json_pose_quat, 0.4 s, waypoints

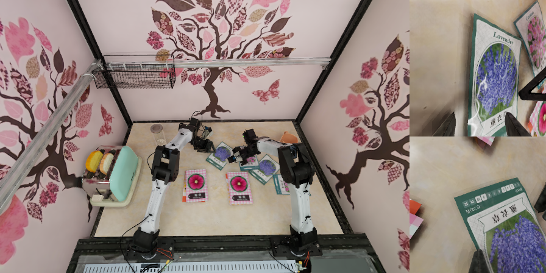R 418 -69 14, 0 71 -71, 82 41 41, 0. L 482 31 29, -1 -67 -75, -47 -65 59, 53. Camera -129 73 881, 65 -1 -76, -2 -100 -1
{"right": {"position": [0.418, -0.069, 0.014], "rotation": [0.177, -0.424, -0.820, -0.341], "gripper": 0.000}, "left": {"position": [0.482, 0.031, 0.029], "rotation": [0.348, 0.906, -0.228, 0.079], "gripper": 0.053}}

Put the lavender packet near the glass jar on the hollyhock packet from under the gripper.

{"right": {"position": [0.415, -0.072, 0.007], "rotation": [0.174, -0.433, -0.823, -0.324]}, "left": {"position": [0.485, 0.028, 0.023], "rotation": [0.298, 0.911, -0.259, 0.122], "gripper": 0.054}}
